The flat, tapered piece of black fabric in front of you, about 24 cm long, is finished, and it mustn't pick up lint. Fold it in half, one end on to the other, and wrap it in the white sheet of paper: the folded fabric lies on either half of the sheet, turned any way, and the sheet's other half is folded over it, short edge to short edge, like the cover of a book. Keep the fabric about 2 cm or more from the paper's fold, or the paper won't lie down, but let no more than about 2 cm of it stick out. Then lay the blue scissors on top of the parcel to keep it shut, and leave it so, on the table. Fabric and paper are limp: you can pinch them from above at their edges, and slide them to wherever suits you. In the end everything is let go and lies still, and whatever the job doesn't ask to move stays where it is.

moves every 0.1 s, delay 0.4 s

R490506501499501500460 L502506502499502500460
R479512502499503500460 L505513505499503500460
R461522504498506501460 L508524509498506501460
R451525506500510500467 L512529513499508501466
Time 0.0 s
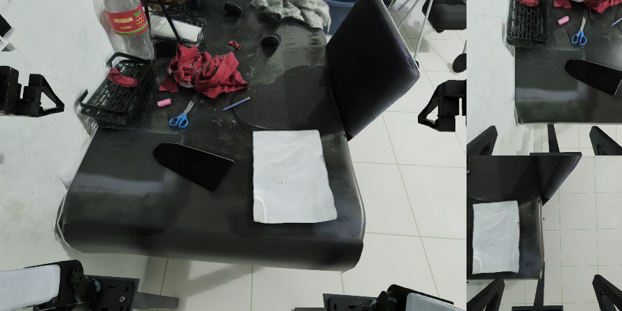C558 R585580309504587549600500492095 L408581322505589546600499492095

R446526508502515500476 L514532517500511502476
R446527510503519500492 L515535520501512502492
R447527513503522500500 L516537523502513502500
R446530515503523500500 L517539525502513502500
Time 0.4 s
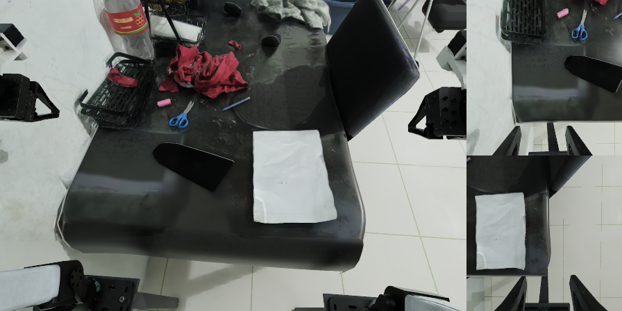C558 R575587310502590543600500494039 L410587322506591542599498490038

R445534517501523500500 L518539526501514502500
R444536515501522501500 L518539526501514502500
R444534515502522501500 L518540526501514501500
R442532515503521501500 L518541525501514501500
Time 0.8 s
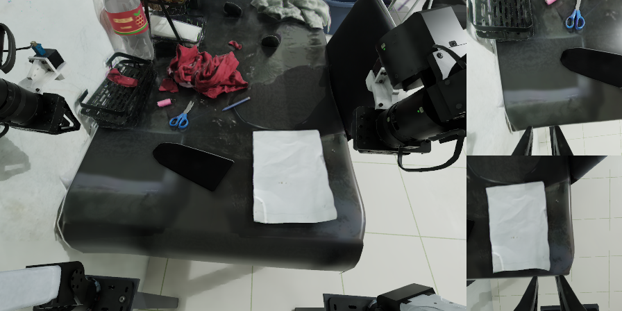C558 R553598310505592540599499488023 L414600325509592537598499479023

R439529516503520502500 L519541524501515501500
R437527517504519502500 L521541524501515500500
R437527516503518502500 L521540524501514500500
R437529514502518502500 L522540524501513499500
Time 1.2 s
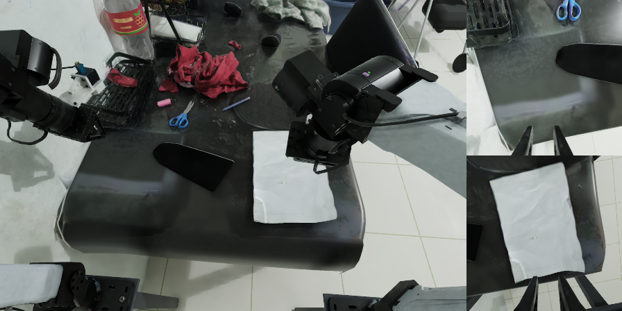C558 R533612313512594533597497475023 L419615331512594532595499468023

R443531511502516501500 L522537523502509499500
R449532509501515500500 L522534522503506499500
R460535506501511499500 L519528519503504498500
R467537505501508498500 L516524518503502498500
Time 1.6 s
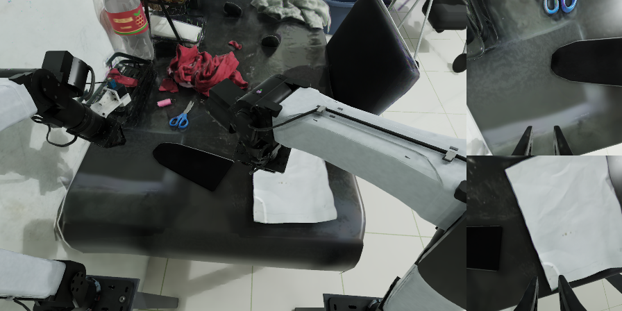C558 R511624317515594530593497462023 L424629337514595527590500457023

R479532501501505497500 L512518515
R482526503502504498500 L511515511
R489513503503503499500 L509510507
R494504504503502499500 L506507503
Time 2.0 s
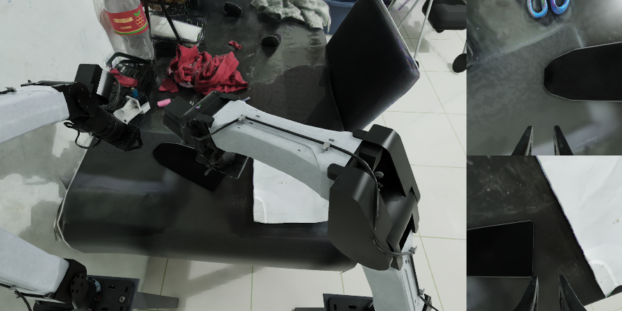C558 R493636321515595528588500452023 L429640342515595527587500451023

R498499503502501498500 L504505501
R500499502502501498500 L504505499
R501500502502501497500 L504505498
R502502501501501497500 L504506498
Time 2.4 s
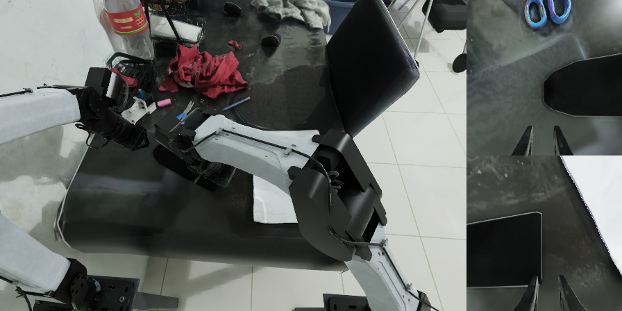C558 R488645321517595527587499450023 L431643345516594529587501450023

R502501500501501497500 L503505498
R503501499500500497500 L502504499
R503500498 L501501499
R504500498
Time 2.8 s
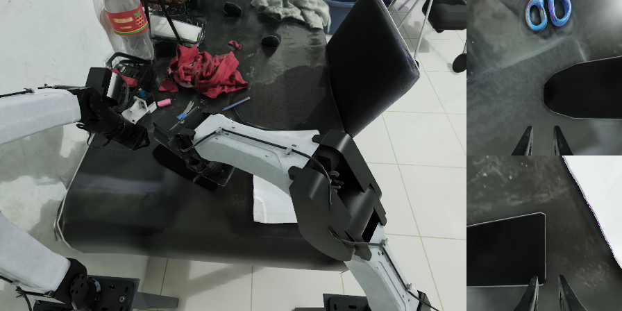C558 R487644322516595528586501449023 L432643346516594529587501450023

R504500498
R504500498
R503500498
R501500499
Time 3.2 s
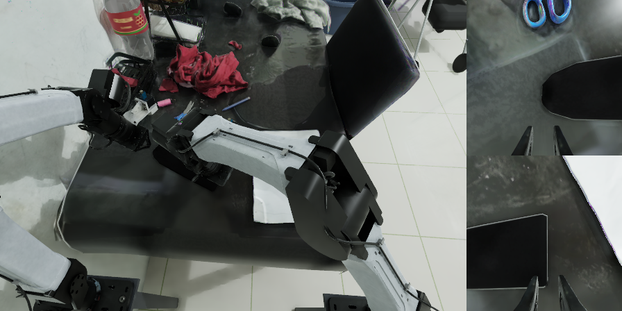C558 R486645322517594529586500449023 L432644345516595528587500451023

hold
hold
hold
R499509506 L503509505
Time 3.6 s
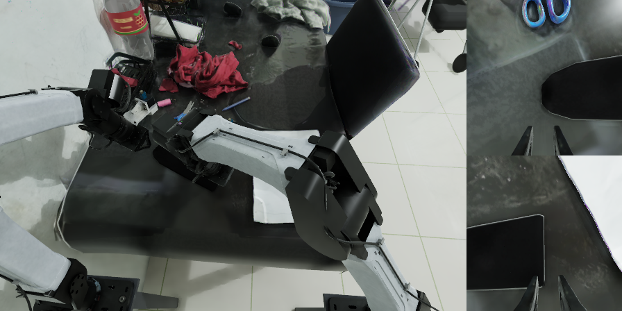C558 R487644322518594529586499449023 L432645345517594528587499451023

R498518511500498500500 L506518510
R498522511 L506523511
R496521511501498502500 L504522510
R495518511502498503500 L502516508
R497518509502498503500 L500514506
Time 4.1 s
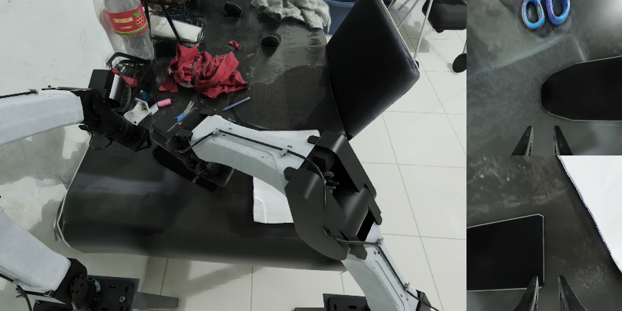C558 R487645322519594528586498449023 L433645346517594528587499450023

R500517507 L500509504
R501513506 L500505503
R500509507 L500502504
R501507506 L500501503
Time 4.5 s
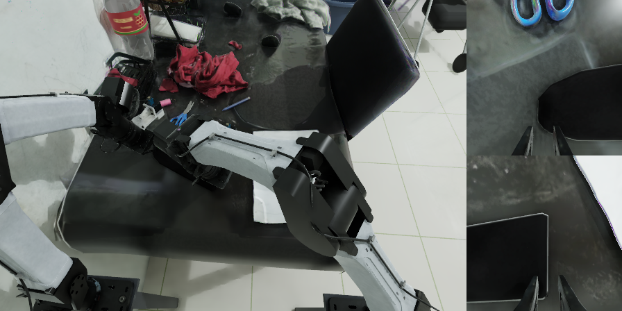C558 R486650323519594528587498450023 L434652347517595527587499450023

R501507506 L499502502
R502507505 L499501501
R502505504
R501503502
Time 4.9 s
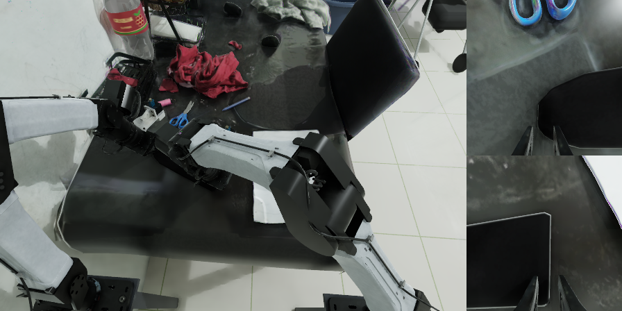C558 R486652323518594529587498451023 L434654348517594528587499450023

hold
R498499500
hold
hold
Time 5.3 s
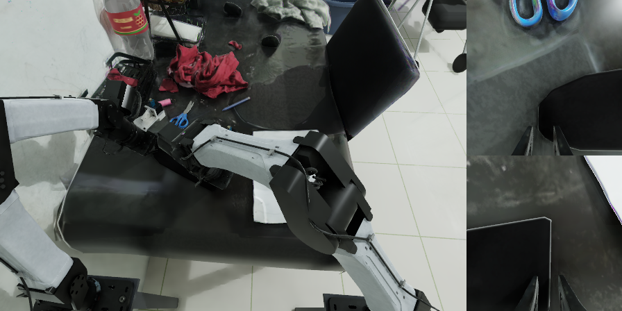C558 R487654324518594529587498451023 L435654348517594528587499450023

hold
R500499499500500500477 L499500501500500501478
R500499499500500500477 L499500501500500501478
R500499499500500499492 L499500500500500501488
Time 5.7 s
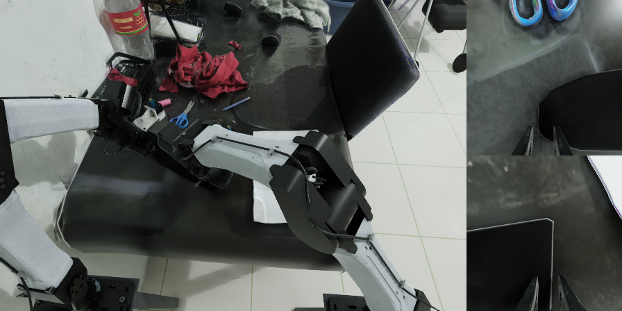C558 R486654324517594529587499451023 L435654348517594528587499450023

R501499499499500499492 L499504496498501501492
R501499499499500499492 L499504496498501501492
L499503496498501501492
L499503496
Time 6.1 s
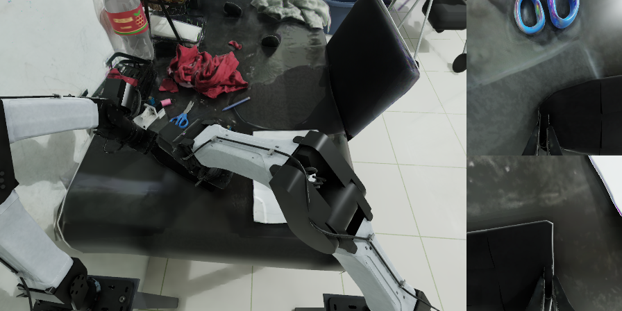C558 R486654325517594530587499451009 L435653349517594530587499451009

L499503496
L499503496
L499502496
L499502496
L499502497
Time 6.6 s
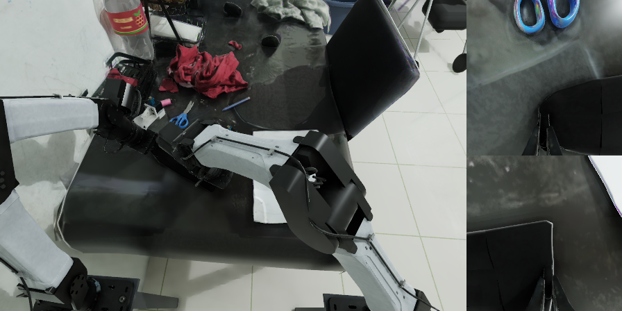C558 R486654325517594530587499451009 L435653349517594530587499451009

L499502497
L499502498
L499502497
L499501498
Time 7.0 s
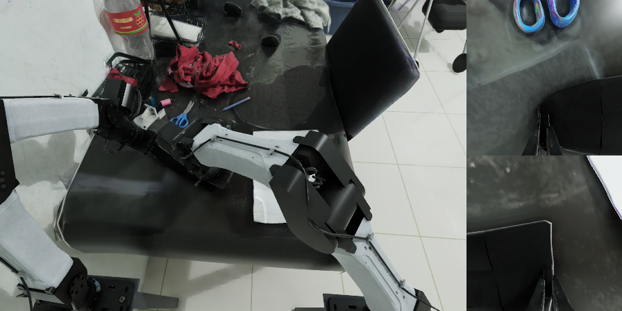C558 R486654325517594529587499451009 L435654349517594530587499451009

L499501498
L499501498
L499501498
L500501498
L500501498
L499501498
L499501498
L500501498
L500501498
L499501498
L499501498
L500501498
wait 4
R497489501502500504492 L502489497498500497492
R494477502503500507492 L505478496497500493492
R489468504506500513492 L510468494494500488492
R484459507509500518492 L516460494493500482492
R478450511512500523492 L521452497495499478492
R473445517514501526492 L522447504498498476492
R474443517513501524492 L519440508501498479492
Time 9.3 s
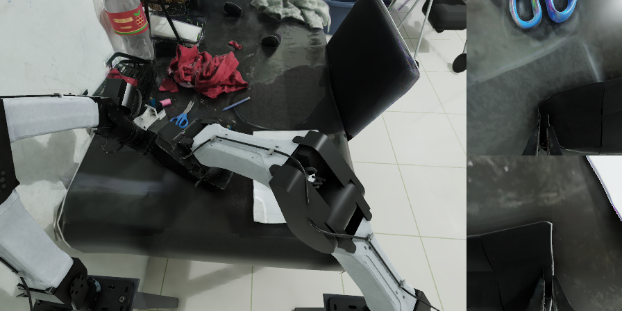C558 R486654324518594528587498452009 L435653348517595526587498450009

R478443516511501520492 L517433511504499482492
R488437512509500516492 L518425509506498487492
R495429509508500514492 L520420506508497490492
R515432501507497512492 L533429494509494491492
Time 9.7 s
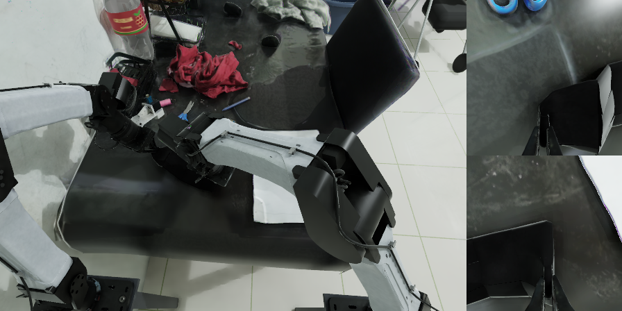C558 R485645324507594532587510452009 L438648342529595513585480452009

R533441493506494510492 L547441484509492492492
R553459484505490508492 L563456473508489493492
R560473481504488508492 L568469469507486494492
R559479483506486509492 L568475472509482494492
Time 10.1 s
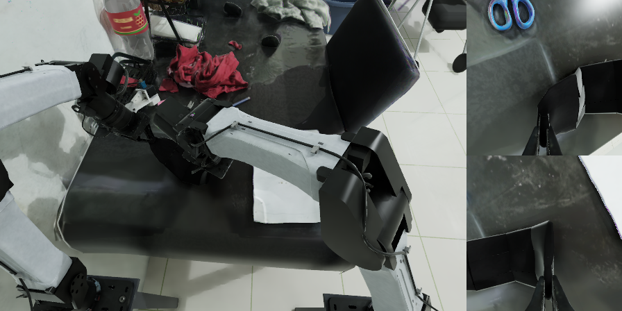C558 R483634325499593536586519453009 L440635342535593511585473455009

R555478488508485510492 L568475478511479493492
R553477491510485511492 L569473480512478492492
R553477492511484510492 L571472481512477491492
R550480493511484510492 L569472482511477490492
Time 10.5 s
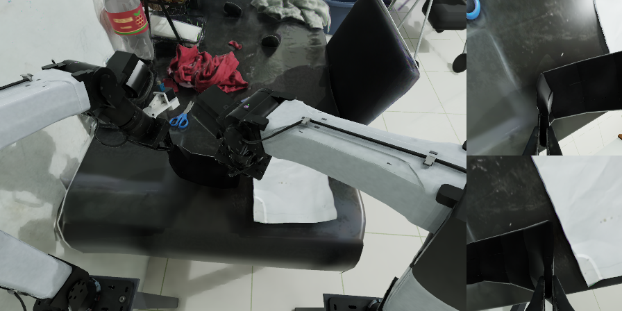C558 R504626315497595531589516458009 L459628328534593510586473458009

R547483493512484509492 L567473483510477489492
R535494496511486507492 L557481491509480489492
R526503498510487506492 L551490498508483488492
R511519503510490505492 L537507506507486488492
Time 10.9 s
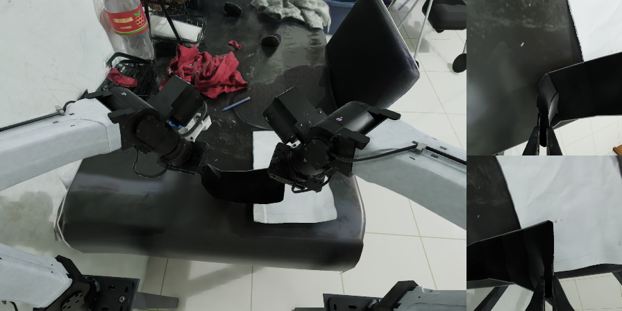C558 R527624307490595528593519468009 L480628313529594516592478466009

R501530508511492506492 L531517512507489486492
R495531514512494503492 L522522515508492490492
R494525520513495500492 L519519519509494493492
R498518524514496495492 L518510522511496497492
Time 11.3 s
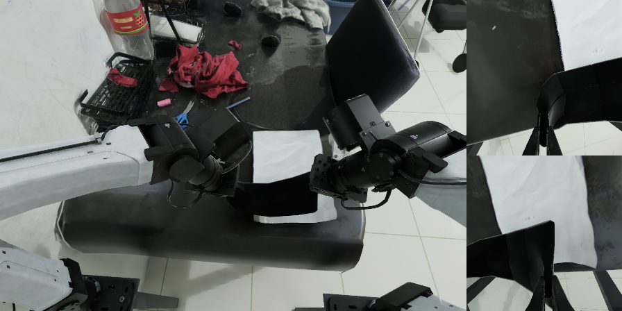C558 R542626301485595526595521476009 L492631304523595523596482478009

R503519523513497490492 L514506521511497501492
R506517520512497487492 L511505520511498502492
R507516520512498487492 L511504519510498503492
R507515519511499489492 L512501519510498500492
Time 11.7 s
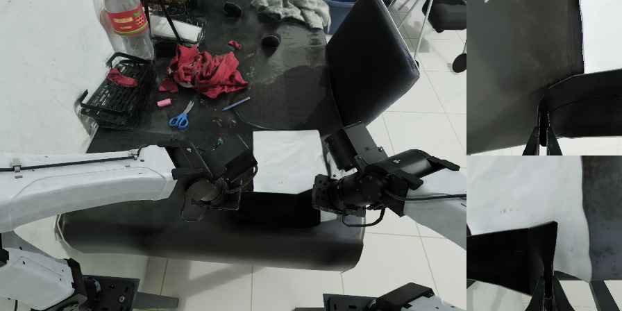C558 R545639298487596523596517480009 L491645302516596523598488483009

R509516517511500490492 L512501519509498499492
R508509516511500493492 L512495518509498497492
R508502516511501495492 L512491517508498496492
R507497516511501496492 L511489516507498496492
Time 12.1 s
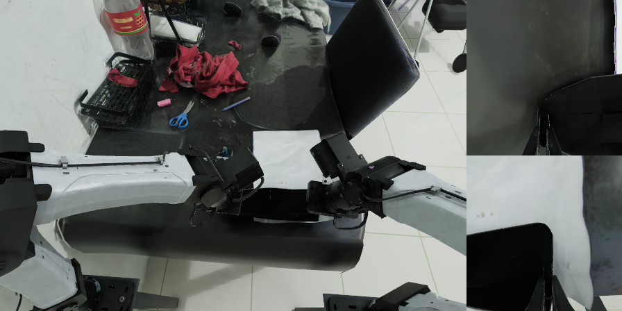C558 R547647299498597523598506484009 L489653303505597525598500482009

R507496514510501496492 L510489515507498496492
R507497513509501496492 L510488514507498495492
R507497512509501496492 L510488514506498495492
R506496511508501497492 L509489512505498496492
